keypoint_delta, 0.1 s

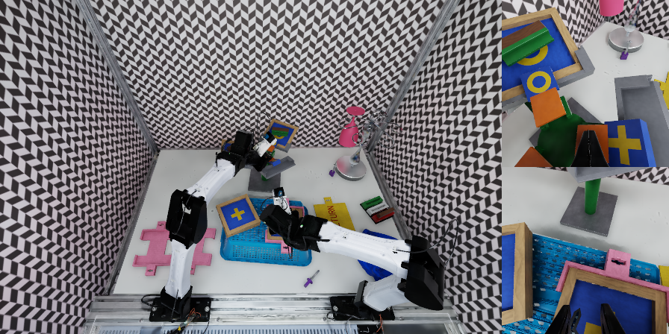R 88 738 380, -11 68 73, 98 -4 19, 29. L 68 710 622, 69 55 48, 57 2 -82, 0. Camera 905, -1 78 63, 100 1 0

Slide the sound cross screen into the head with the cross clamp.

R465483514471485500478489512 L502506499499505496499506496
